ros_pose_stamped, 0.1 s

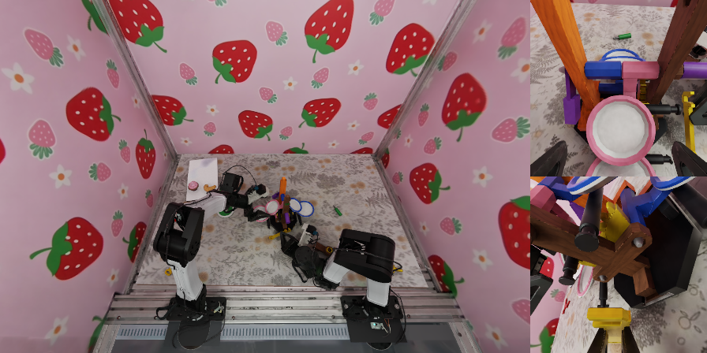R 251 -12 46, 84 45 -29, 1 -55 -84, 13. L 358 63 106, 10 -87 -48, -99 -11 0, 92. Camera -118 62 886, 63 0 -78, -1 -100 -1
right_pose: {position: {x: 0.2513, y: -0.0123, z: 0.0464}, orientation: {x: -0.770, y: 0.225, z: -0.425, w: 0.418}}
right_gripper: {position: 0.0129}
left_pose: {position: {x: 0.3580, y: 0.0628, z: 0.1065}, orientation: {x: 0.641, y: -0.575, z: 0.379, w: 0.338}}
left_gripper: {position: 0.0919}

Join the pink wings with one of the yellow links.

right_pose: {position: {x: 0.2623, y: -0.0050, z: 0.0596}, orientation: {x: -0.750, y: 0.217, z: -0.451, w: 0.432}}
right_gripper: {position: 0.0000}
left_pose: {position: {x: 0.3580, y: 0.0629, z: 0.1065}, orientation: {x: 0.641, y: -0.575, z: 0.379, w: 0.338}}
left_gripper: {position: 0.0917}
